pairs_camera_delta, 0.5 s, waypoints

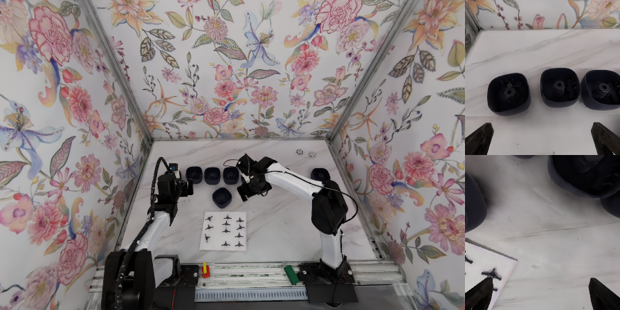R 93 179 901, -4 53 85, 90 -35 26, 95. L -240 118 891, -2 -32 95, 100 -1 1, 96. Camera 910, 0 -64 -77

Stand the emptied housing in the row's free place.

R: position x=-117 y=+19 z=+3 rotation rx=+4.2 ry=-13.0 rz=-9.3 grip=+1 | L: grip=+1
